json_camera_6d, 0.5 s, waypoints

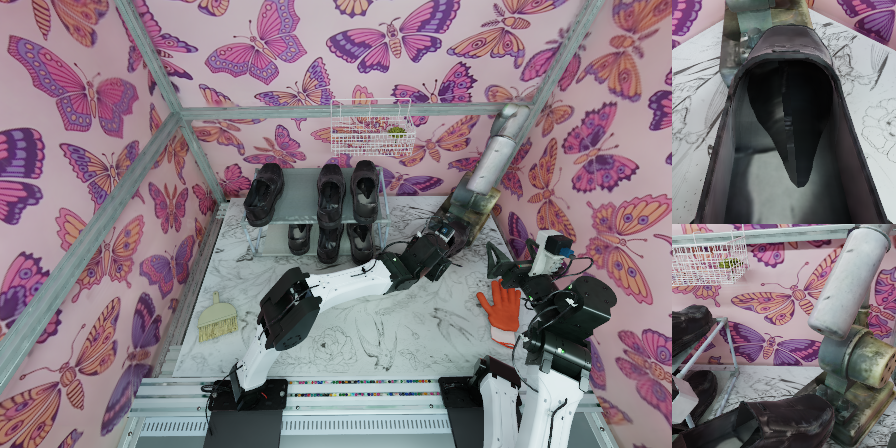R 393 48 626, -11 -74 67, 99 -7 8, 92. L 277 82 797, 57 -16 80, 72 58 -40, 69. Camera 868, -1 -64 -77
{"right": {"position": [0.393, 0.048, 0.626], "rotation": [0.017, -0.671, -0.741, 0.994, -0.067, 0.084], "gripper": 0.092}, "left": {"position": [0.277, 0.082, 0.797], "rotation": [0.398, -0.802, -0.445, 0.715, 0.576, -0.397], "gripper": 0.069}}

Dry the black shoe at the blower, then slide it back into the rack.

{"right": {"position": [0.393, 0.048, 0.627], "rotation": [0.017, -0.671, -0.741, 0.994, -0.068, 0.084], "gripper": 0.092}, "left": {"position": [0.289, 0.048, 0.769], "rotation": [0.345, -0.811, -0.473, 0.736, 0.546, -0.400], "gripper": 0.028}}
